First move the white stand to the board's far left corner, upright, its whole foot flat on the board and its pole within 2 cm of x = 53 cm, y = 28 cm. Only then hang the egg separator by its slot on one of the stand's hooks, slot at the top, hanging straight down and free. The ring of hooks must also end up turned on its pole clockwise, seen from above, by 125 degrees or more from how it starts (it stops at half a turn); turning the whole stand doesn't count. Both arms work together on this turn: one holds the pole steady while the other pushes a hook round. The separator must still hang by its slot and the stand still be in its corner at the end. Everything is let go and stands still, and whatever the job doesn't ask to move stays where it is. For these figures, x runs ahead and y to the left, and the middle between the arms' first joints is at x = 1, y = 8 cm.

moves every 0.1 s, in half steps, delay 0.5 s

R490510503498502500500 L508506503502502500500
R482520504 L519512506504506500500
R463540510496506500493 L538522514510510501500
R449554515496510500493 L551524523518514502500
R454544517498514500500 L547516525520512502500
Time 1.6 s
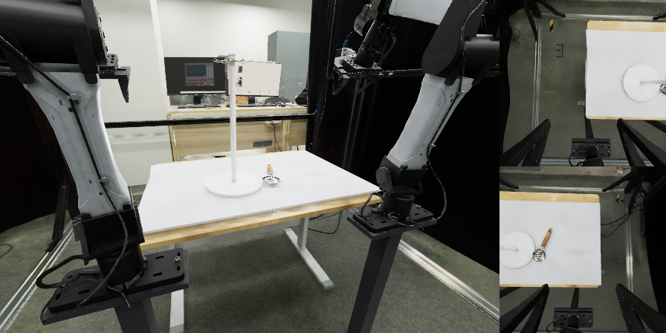C521 R584505436486588546595499530095 L414505384486588545594498533095

R454542523500518500494 L548516535524512501494
R453544527500520500494 L553522543528514501494
R447556528498520500500 L563530546528516499500
R445562530498520500494 L567528545530516499500
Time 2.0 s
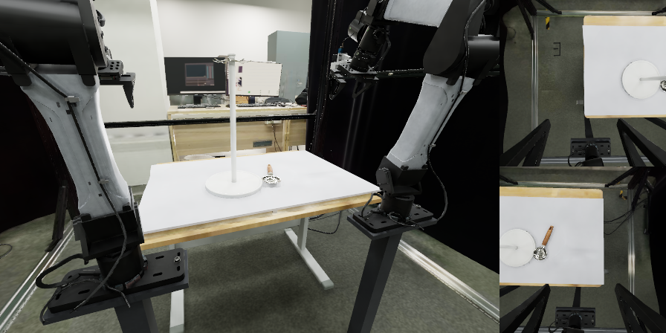C521 R580510436486590542595500531090 L418510384489589544596498529095

R447560530498520500495 L566520551534516500500
R445556530500520500500 L566522551534516500500
R443556530500520500494 L564522552534516500493
R443558528500520500494 L562520554536514500493
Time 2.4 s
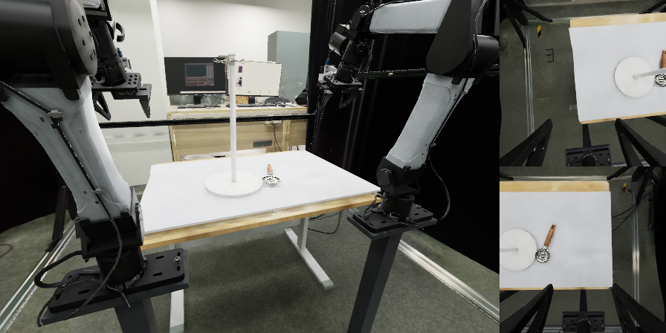C521 R571518437489591540596500527083 L427516386493586551598497520089

R444560526498520500500 L562518554536514500500
R442562526498520500494 L562516556536514498500
R442562524498520500494 L564512555538514498500
R442562524498520500500 L564512555538512498500
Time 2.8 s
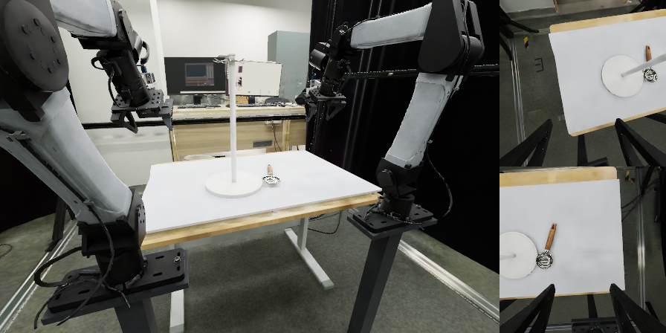C521 R562528439492593536598500521077 L439525390501581559600494507088

R442562522498518500494 L566510553538514498493
R442562522498518500494 L566508555538514498493
R442560524498518500500 L566508557538514496500
R438556527498518500494 L568512557538514496500
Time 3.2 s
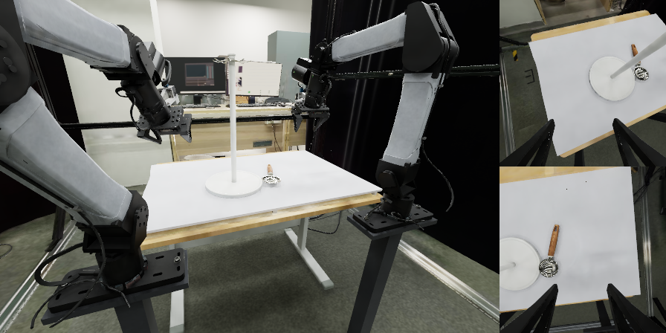C521 R552538442495594533599500515069 L451534394509575566600493494083

R435552529500518500494 L568512557538514494500
R435550527500518502500 L568508557540514494500
R438550525500516500495 L563504560541510492495
R446546522500516500495 L555500561543508491495
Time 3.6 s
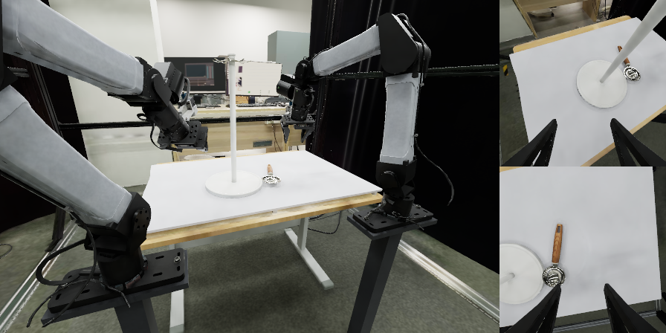C521 R543550444498596528600499509062 L462542398516567572598495483076

R452540521500514500500 L544494558541506490500
R465528516502512500500 L533480549537504490500
R475520513502508498500 L527472545537502490500
R481512510502506498500 L523472542535502490500
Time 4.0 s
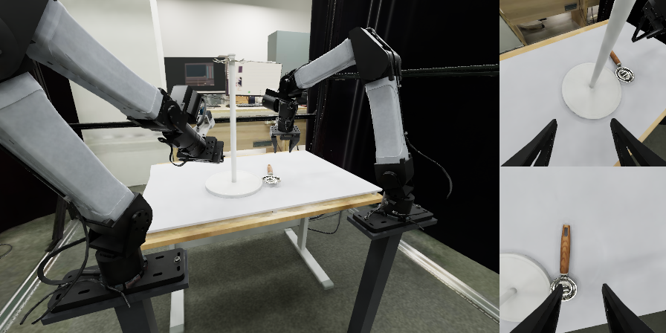C521 R533560447501597524600499502055 L472551403524561576596496472075

R483510510502506498500 L518482536529502493500
R488510505 L513486529526502495500
R490512503 L513480525524502495500
R492510503 L512478521522502496500
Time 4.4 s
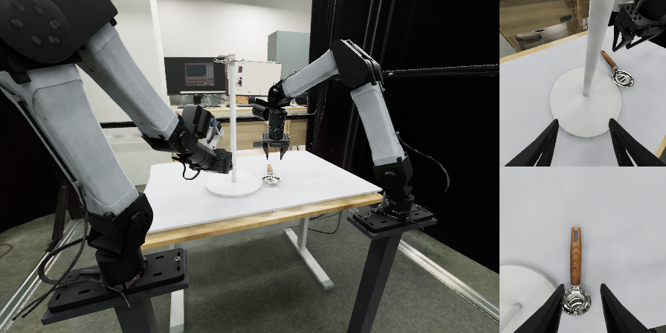C521 R526567449502597522600499497052 L478558407528554579595497468072

R494506505 L510482519520502496500
R495504507 L510488519518500496500
R497502506 L510494517516500498500
R497502506 L507490513514500499500
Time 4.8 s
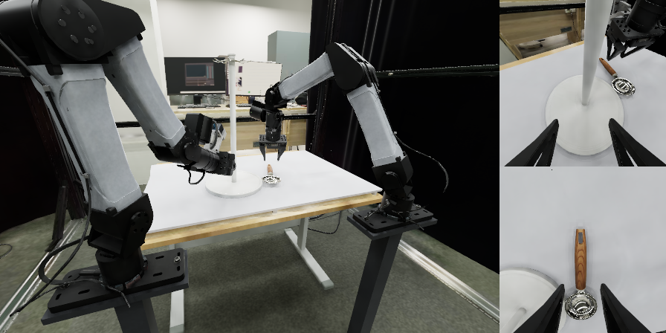C521 R523568449501598522600500495052 L480559412530545584595497468072

R498502504 L505482510514500499500
R498502502 L503480508512500499500
L503484506510500499500
L502488504508500499500
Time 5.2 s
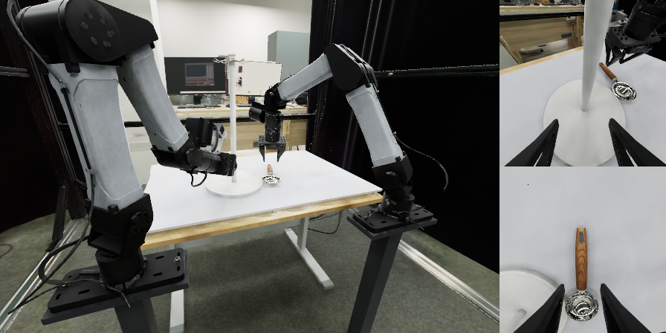C521 R523569449502598522600500494052 L481560414531541586594497467072

L502488504508500501500
L502492502506500501500
L502494502
hold
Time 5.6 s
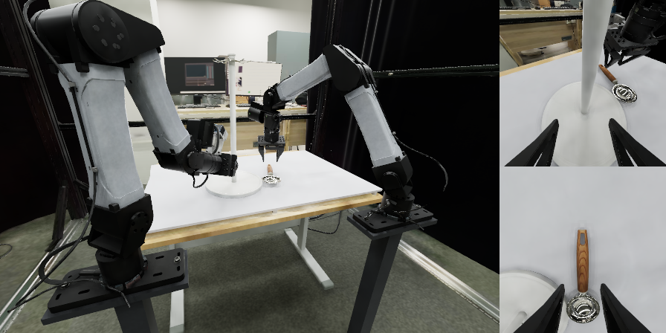C521 R522569450502597523600499494052 L482560415531538587594497467072

hold
hold
hold
hold
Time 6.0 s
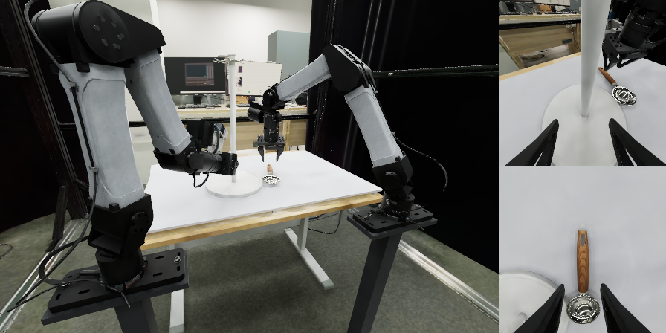C521 R522569450503597523600499494052 L482559416531536588594498467072

hold
R500508502 L503506506504502498500
R498518504 L507510513508502497500
R499534510 L515518529515502494500
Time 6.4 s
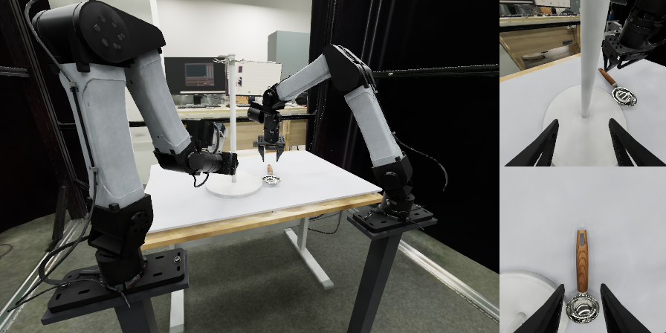C521 R523569450503597523600498494052 L482558416531535588594499467072

R498548514 L522514540523502491500
R499540512500498502500 L520494536525502491500
R501542510500498502495 L523472544529502489490
R503538510500498502495 L521452550531500487490
R503536512 L521462548527500489494
R505532510 L516476538519500492489
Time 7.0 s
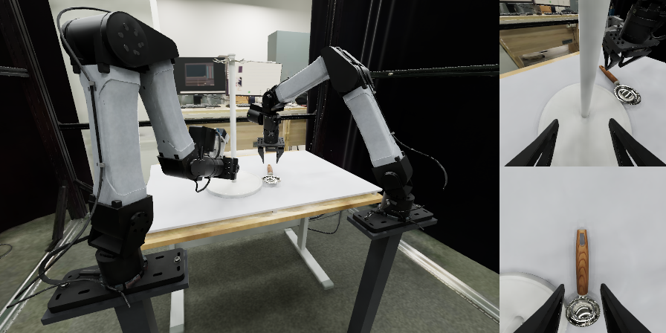C521 R522571450504597522600498494052 L482563417531535588594499467072

R507524507 L513480531513500495489
R507520505 L511482529512500495494
R506518503 L509484529510500495500
R508518503 L509490523508500497500
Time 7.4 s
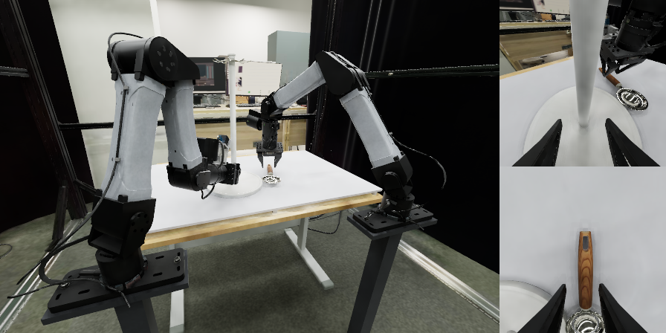C521 R521576451503597523600498494047 L485567421533528590594499466062

R510516501 L506492521506500497495
R510516501 L507494523506500497495
R510514499 L506492519506500497500
R508514499 L504492516506500497500
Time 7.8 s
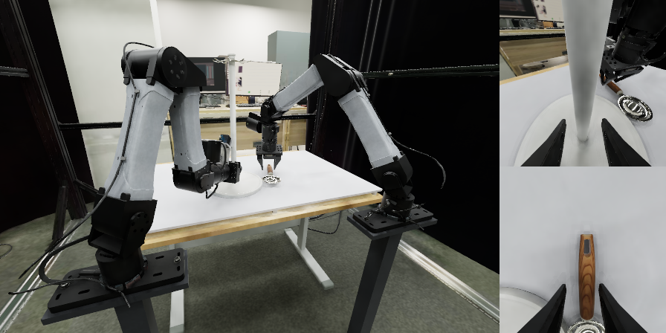C521 R521579452503597523600498494047 L487567425533523592594499466051

R506510499 L501490512
R502504500 L503488510
L501488510
L501488510
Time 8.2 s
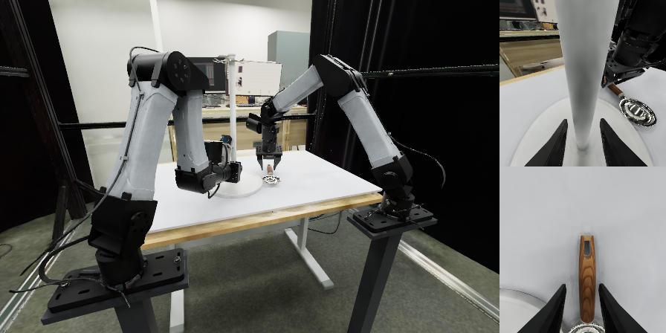C521 R521580453503597524600498494047 L487567427533521592594499466047

L501490510
L501494506
hold
hold
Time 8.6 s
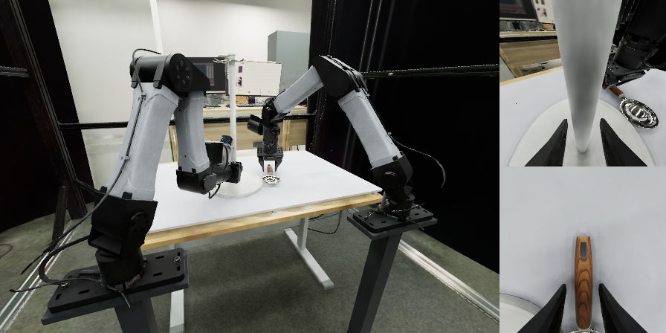C521 R522581453503597523600498494047 L488568428533520592594499466047

hold
hold
hold
R500498500500500500460 L500502500500500500460
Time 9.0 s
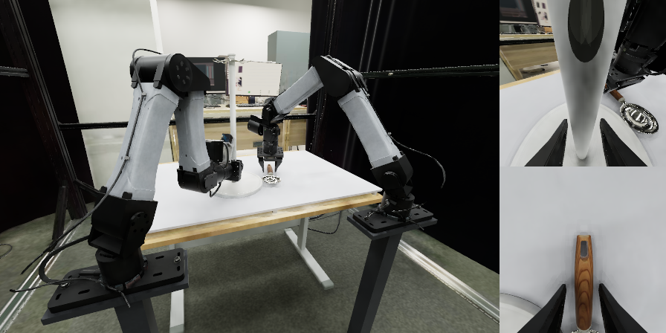C521 R522582453503597523600498495047 L488566429534518592594499466047

R500498500500500500460 L500502500500500500460
R500498500500500500471 L500500500500500500474
R500498500500500500477 L502500500500502500483
R500498500500500500477 L502500500500500500483
R500498500500500500476 L502500500500500500483
hold
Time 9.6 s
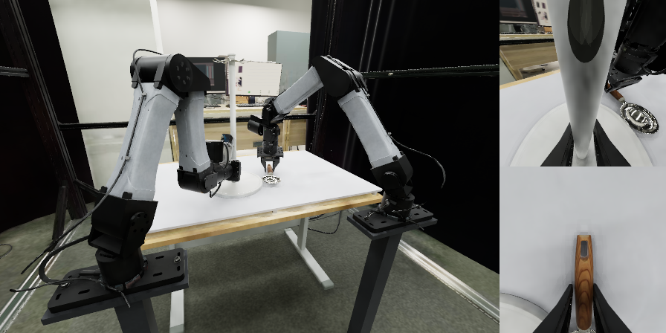C521 R522582452503597522600498495026 L488566429533518593594499466023

hold
R502490502
R504482502
R508460501502498500490 L500494500
R510436503504496502490 L500488500502500498490
R511408505511492507490 L500472500
R503386510519488512490 L498460500506500497490
R497392510522486514490 L500456500506500497490
R497408506519484512490 L500448500506500497490
R498432504517486508490 L502442500508500495490
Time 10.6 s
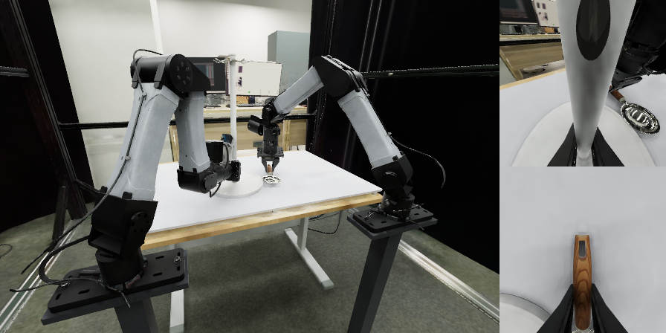C521 R522582452503597522600498495024 L488566429533518593594499466018

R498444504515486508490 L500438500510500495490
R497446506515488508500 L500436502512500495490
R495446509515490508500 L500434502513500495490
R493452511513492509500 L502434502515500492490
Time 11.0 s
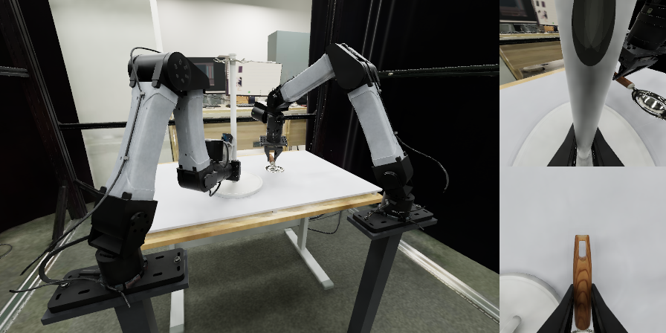C521 R524569452498596528600502500024 L488566429533520592594499466018

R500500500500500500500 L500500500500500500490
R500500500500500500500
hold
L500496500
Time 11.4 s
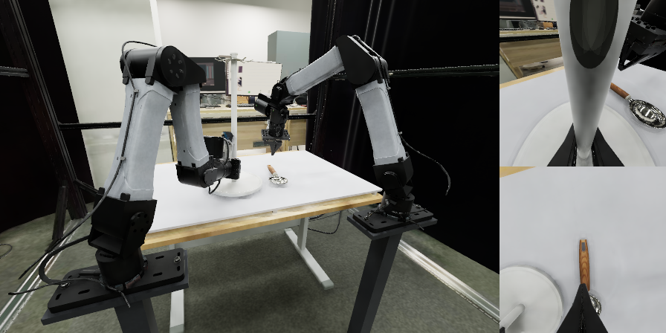C521 R525563452495595531600503506000 L488565429533523592594500466018

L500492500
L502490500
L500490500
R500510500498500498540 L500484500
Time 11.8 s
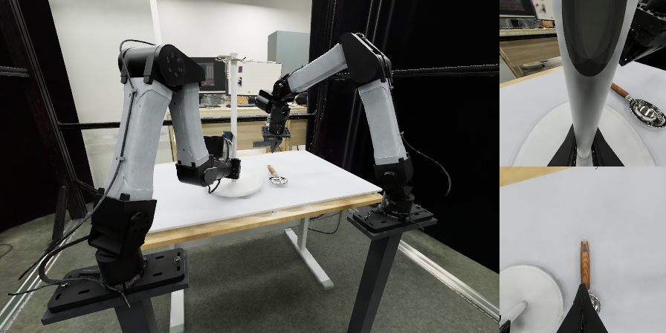C521 R525561452493594533600504508000 L488566429533524591594500466018

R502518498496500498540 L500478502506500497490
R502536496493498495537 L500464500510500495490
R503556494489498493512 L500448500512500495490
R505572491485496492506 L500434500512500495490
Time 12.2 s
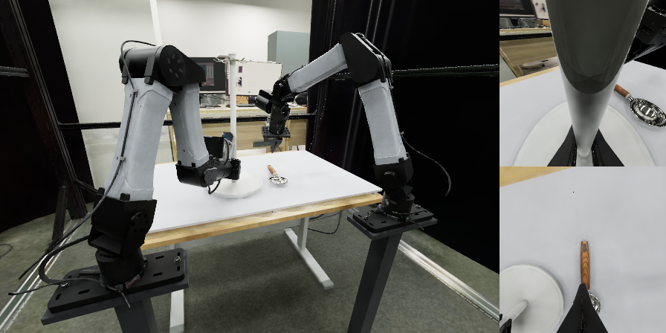C521 R525561452493594533600504508000 L488566429533524591594500466018

R505576491485496492500 L502422500510500495490
R502552498491496495500 L502422504513500493490
R498542502494496497500 L503422506515500492490
R496536504 L503422510519500492490
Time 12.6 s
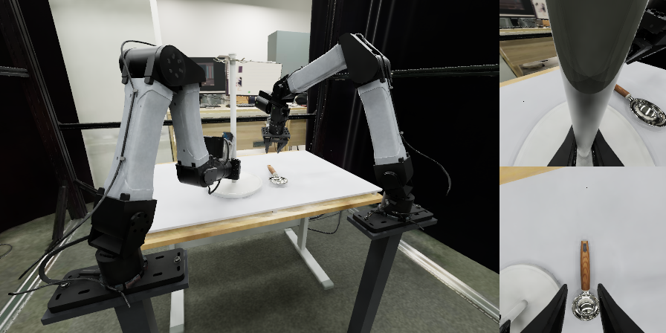C521 R525562452494595532600503508046 L488566429533524591594500466018

R497538506 L505418510521500490490
R497538508 L505418512523500489490
R497534508 L507420513523500489490
R495530511500498500500 L507420513525500489490
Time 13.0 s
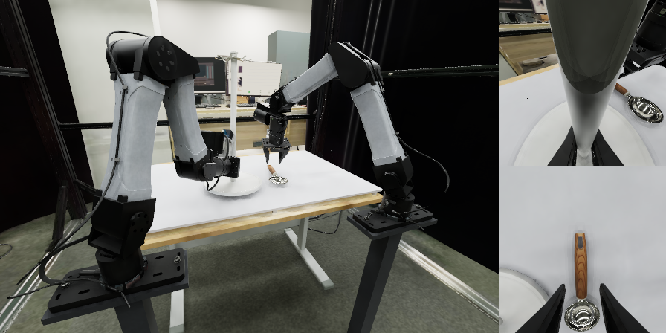C521 R526572450499597524600499509049 L487565427532529590594500466018

R495528509 L507420513525500489490
R495524509 L506420515525500489490
R495522509 L505420513525500489490
R497522508 L505424513523500489490
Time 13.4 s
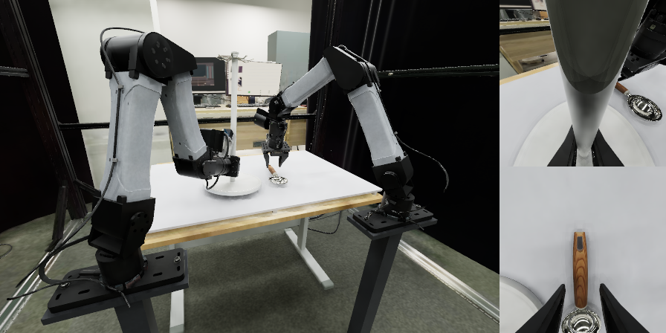C521 R526576450499597523600498509049 L487564427532531590594500466018

R497520508 L505436513521500490490
R499516506 L505454512517500492490
R498514504 L505470510512500495490
R498512502 L503480508508500495490
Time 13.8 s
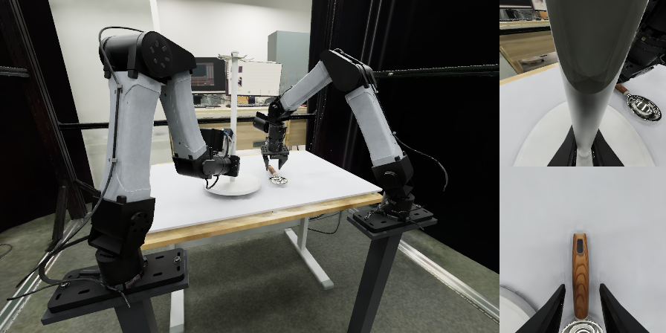C521 R526579451500597523600498509049 L487564427532531590594500466018

R498512502 L503486506506500497490
R498512502 L503490506
R500510500 L502494504
R500506500
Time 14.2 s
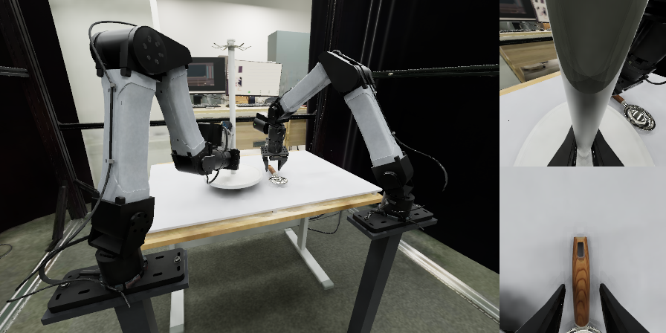C521 R526581452499597523600499509049 L487557428533523592594500466018

hold
L500506500
L500508500
L500508500
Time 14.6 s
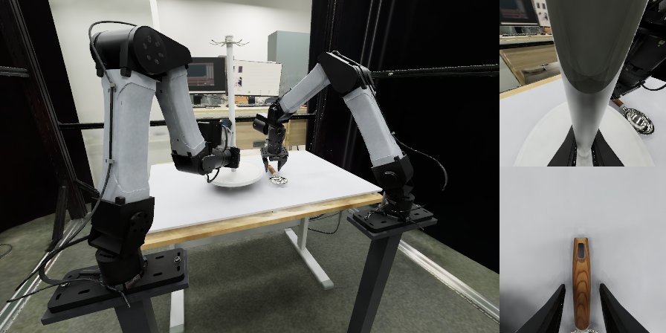C521 R526582452499597523600498510049 L488555428533520592594499466018

L502506500
R502500500498500500460 L492506503498498500490
R500500500498500500460 L481508508
R500500500500500500467 L460508520496494500490
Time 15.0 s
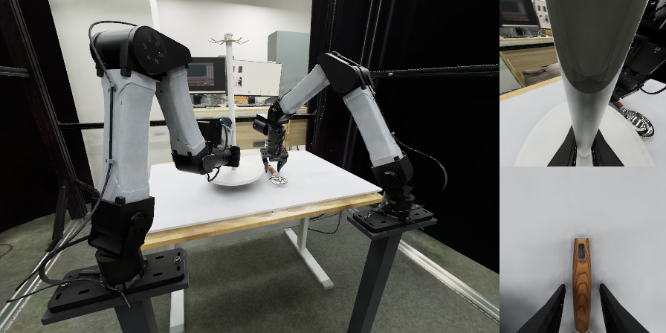C521 R526582452499597523599499510049 L488554429533519592594499466018

R500500500500500500477 L437508531496488500490
R500500500500500500477 L422508539496486502490
R500500500500500500477 L418516541494486503490
L427526534490488503490
L429532534488490503490
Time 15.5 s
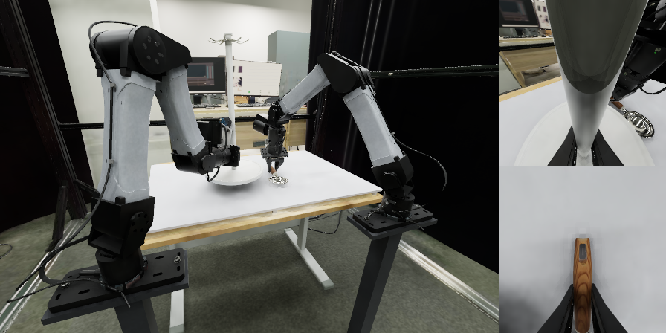C521 R526582452499597523599499510024 L487554429533519592594499466018

L431534532488492503490
L431532532488492503490
L427532534488490503490
L427530534488490505490
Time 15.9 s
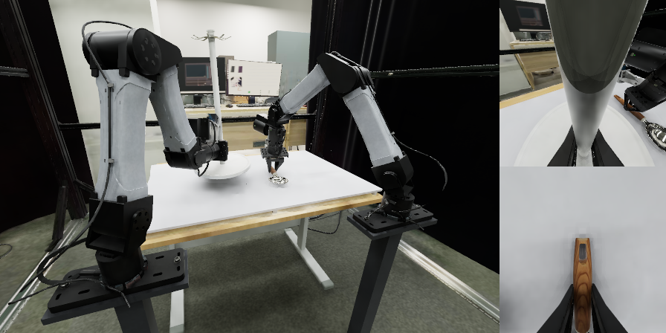C521 R526582452499597523599499510024 L474551436525515596597498475018

L429530534488492505490
L427532534488490505490
L425534534486490503490
L433536531486492503490
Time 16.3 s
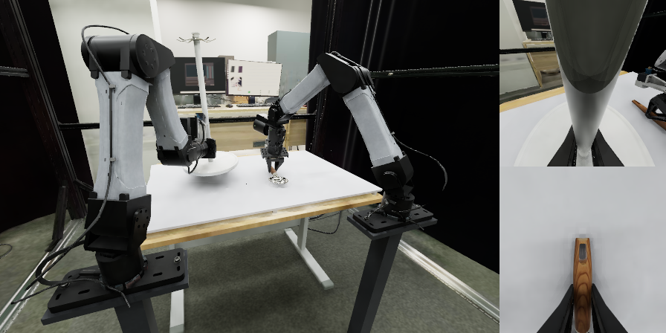C521 R526582452499597523599499510024 L464551442519515597598497482018

L435544529486492503490
L439550529486492503490
L452560521486494501490
L465566514486496501490
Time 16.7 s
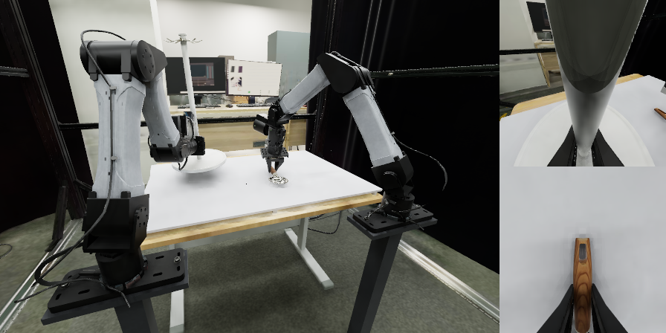C521 R526582452499597523599499510024 L450551449510515598599497490018

L484570504488500501490
L496566500490502501490
L502556498494502503490
L500538500
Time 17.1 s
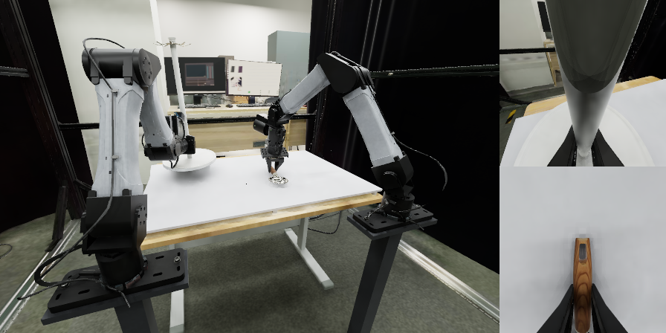C521 R526582452499597523599499510024 L439552455504516599600497496018

L500522500
L500516500504502504490
L500518500
L500520500
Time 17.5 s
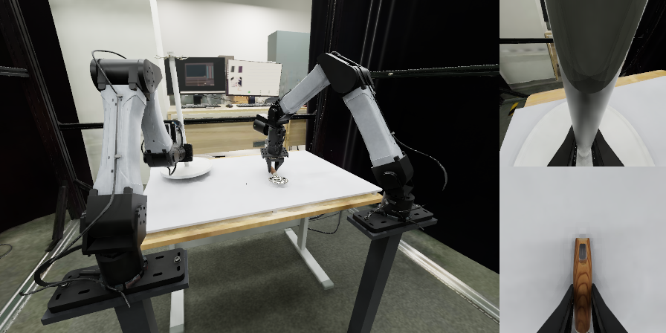C521 R526582452499597523599499510024 L436562456502522597600496498018

L500522498
L502526496
L502528496
L501528494494502501490
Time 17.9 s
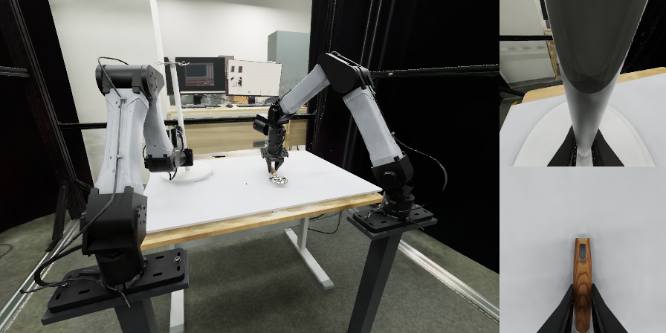C521 R526582452499597523599499510024 L436565456503521598600497498018

L501528494492502501525
L501528494492502501525
L501532494492502501521
L500568482478500498500
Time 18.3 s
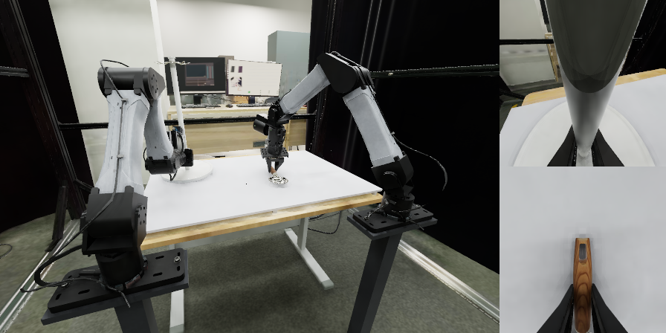C521 R526582452499597523599499510024 L436565456502519598600498498018

L502588478468500497500
L500590478468500497500
L501586474472500499508
L503574474480500498508
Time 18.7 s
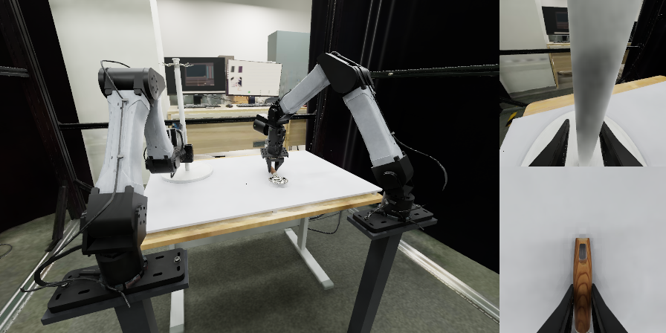C521 R526582452499597523599499510024 L436559458503509600600499497042

L502556478486500498505
L501532488492500499500
L500514496
L500512498
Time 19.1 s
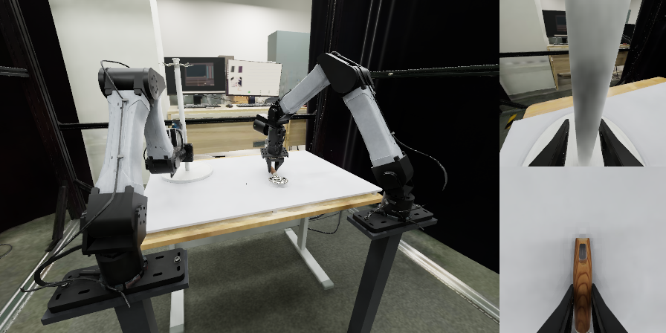C521 R526582452499597523599499510024 L436559458503509600600499497042

L500514498494498499500
L500516496494498499500
L498516498494498499500
L500516498494498499500
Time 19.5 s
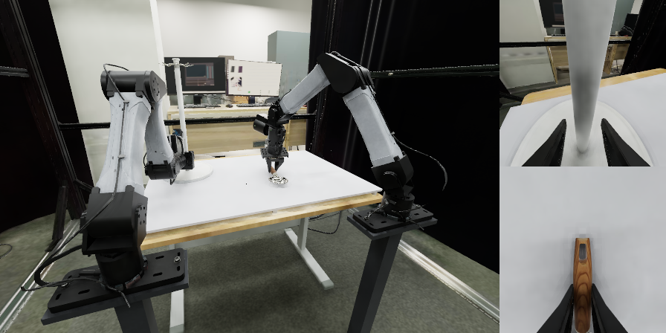C521 R526582452499597523599499510024 L436566455504515599600498497050

L500516498494498499500
L500514498494500499500
L500510498
L500506498
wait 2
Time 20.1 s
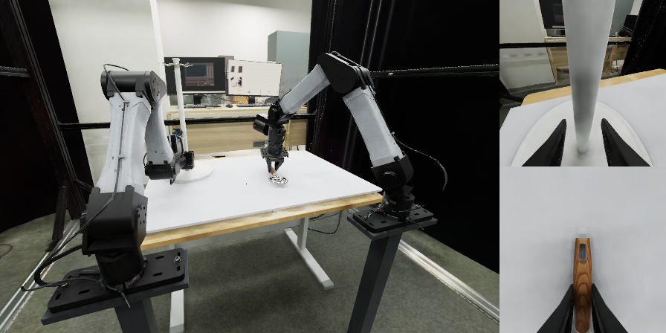C521 R526582452499597523599499510024 L436566455504515599600499497050

hold
hold
R500494500
R500488500
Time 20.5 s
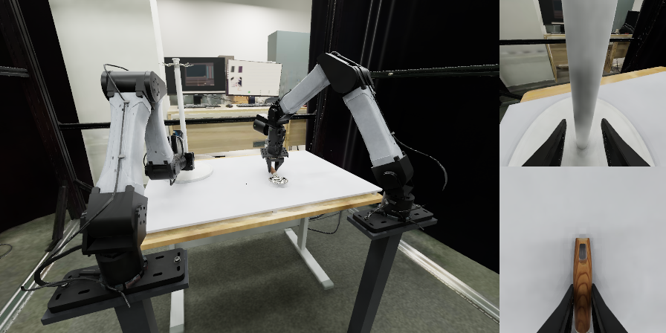C521 R526582452499597523599499510024 L437568454504518598600498497050

R498470498502498500490
R496454496
R483428494509492505490
R469404493517488510490
R451378491528480519490
R434362485537474526490
R427362480543470528490
R426370482545470529490
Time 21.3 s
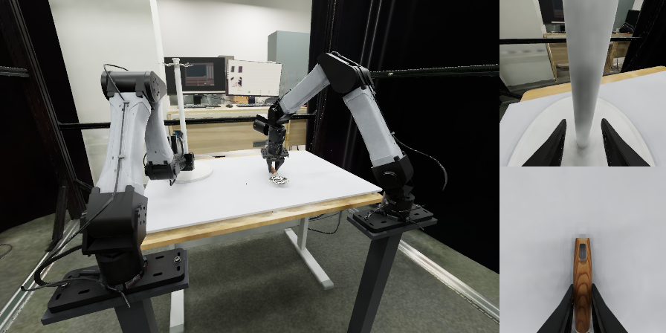C521 R526582451500598521599498510024 L436568454504518598600498497050

R424374486547470529490
R425370490548472531490
R423364492550472533490
R421358490552472535490
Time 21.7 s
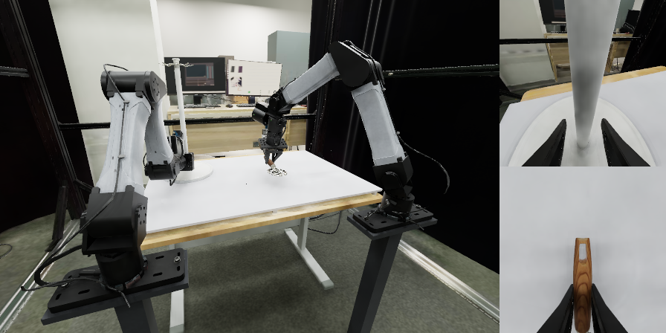C521 R521570449491595529598503519024 L436568454503518598600498497050

R420356488552472535490
R420354486552472537490
R422350486552472537490
R424346486552472539490
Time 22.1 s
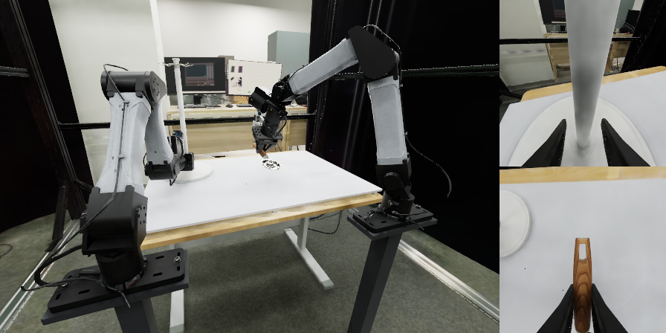C521 R512557444475587541593510536024 L436568454503518598600498497050

R424342484552472539490
R424338482553470541490
R444366486542478534490
R444362484540478536490
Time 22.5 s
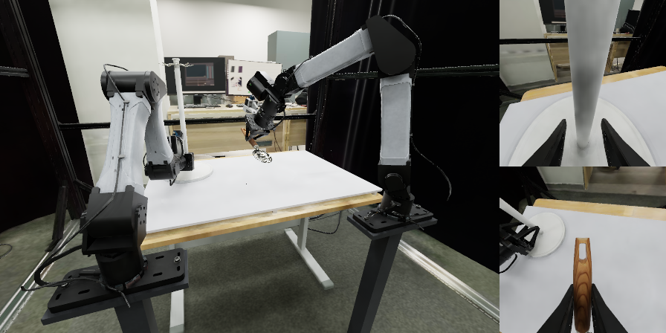C521 R503546441460577550586513550024 L436568454503518598600498497050

R439352476542474540490
R449364477536478536490
R443350474538476540490
R439338470541474542490
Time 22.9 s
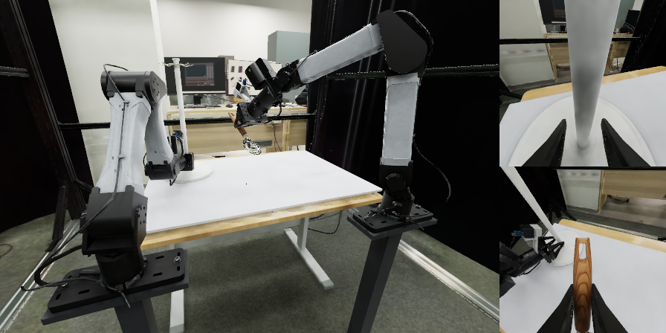C521 R492533438442560556575511566024 L436568454503518598600498497050

R449350475536478538490
R442344480534478539490
R438350484534480537490
R431358495530482533490
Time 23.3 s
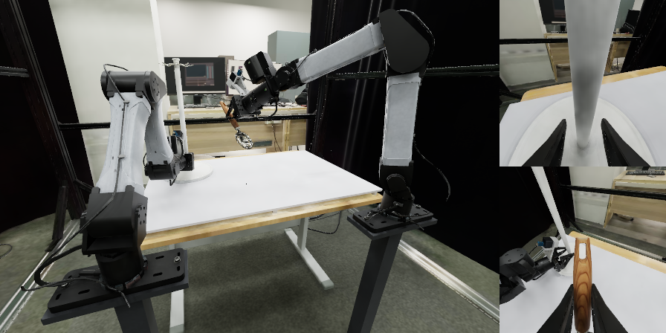C521 R485525437433548556567507574024 L436568454503518598600498497050

R426376502523484528490
R440402504516488522490
R458422500512492517490
R474438497509494513490
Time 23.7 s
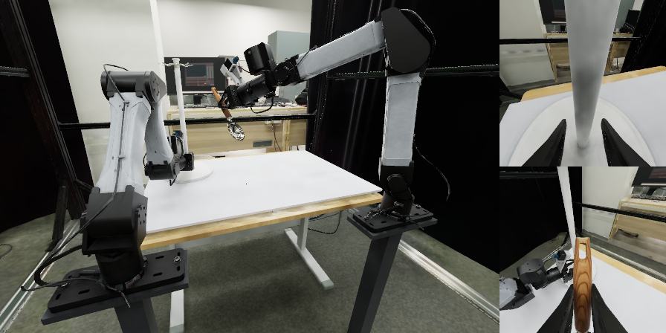C521 R478514435424535554559504581024 L436568454503518598600498497050

R479442496507496511490
R479444496507496511490
R479444496507496511490
R480444498507496511490
